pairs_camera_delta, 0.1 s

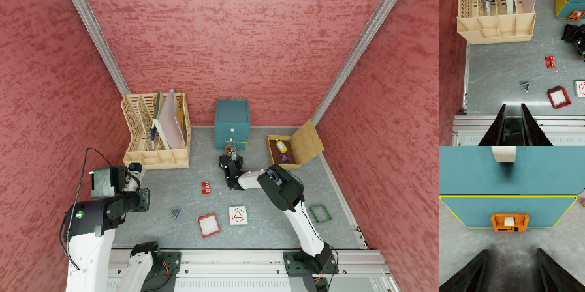R 67 62 960, 5 -50 87, 100 3 -4, 75. L -267 177 579, -1 15 99, 100 1 1, 26. Camera 799, 1 -63 -78

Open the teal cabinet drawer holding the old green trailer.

R: position x=+0 y=-6 z=-13 rotation rx=+1.2 ry=-0.3 rz=+1.1 grip=+1 | L: position x=+0 y=+0 z=+0 rotation rx=-0.1 ry=+0.0 rz=+0.0 grip=+1
